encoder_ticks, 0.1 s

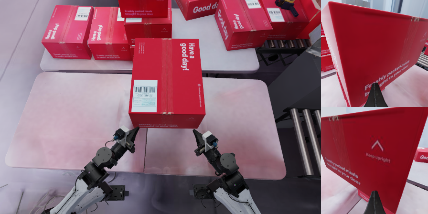R joints 32 42 62 -21 0 0, 235 -161 442, 84 54 -2, 54 -84 0, 0. L joints -43 53 67 -16 -5 -4, 248 95 451, 78 -62 -4, -62 -78 6, 0. Camera -17 0 1248, 42 -1 -91, -1 -100 1
2409,2526,2748,1809,2044,2043,0,1554,2650,2809,1863,1994,2003,0

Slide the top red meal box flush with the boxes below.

2408,2539,2737,1801,2071,2047,0,1561,2672,2787,1861,1995,2024,0
